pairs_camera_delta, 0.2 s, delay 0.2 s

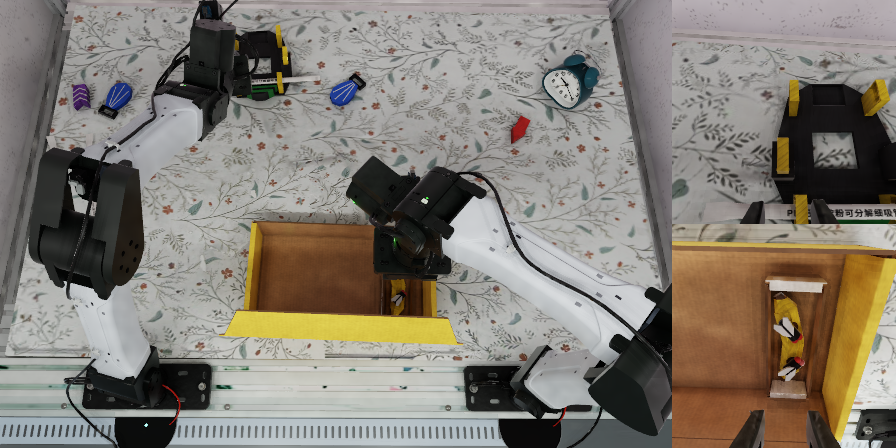R 101 66 763, -2 36 93, 100 3 1, 28. L -198 -286 903, -7 -53 84, 100 -7 4, 24. Camera 867, 1 -31 -95

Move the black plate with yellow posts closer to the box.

R: position x=+0 y=+0 z=+0 grip=-1 | L: position x=-2 y=-8 z=+24 rotation rx=-0.6 ry=+0.6 rz=-0.4 grip=+1
